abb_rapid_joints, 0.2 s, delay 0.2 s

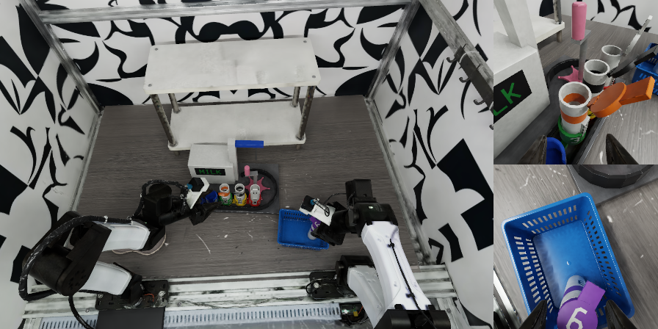R joints -4 47 30 -59 -26 -61, 152 -240 93, 25 42 -87, 87 -49 1, 56. L joints -29 84 15 45 31 10, 257 70 98, 46 -82 -35, -86 -50 4, 55. Camera -144 -34 933, 53 -1 -85, -5 -100 -2
T_ROB_R: MoveAbsJ [-4.3,46.5,30.0,-59.5,-26.4,-60.8], vmax, fine, tool0;
T_ROB_R: g_MoveTo 55.7;
T_ROB_L: MoveAbsJ [-28.6,83.8,15.1,45.2,30.8,9.9], vmax, fine, tool0;
T_ROB_L: g_MoveTo 54.6;

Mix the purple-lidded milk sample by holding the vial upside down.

T_ROB_R: MoveAbsJ [-4.2,46.5,29.4,-59.0,-26.3,-60.4], vmax, fine, tool0;
T_ROB_R: g_MoveTo 55.8;
T_ROB_L: MoveAbsJ [-28.1,82.5,15.0,44.2,31.7,11.1], vmax, fine, tool0;
T_ROB_L: g_MoveTo 55.8;
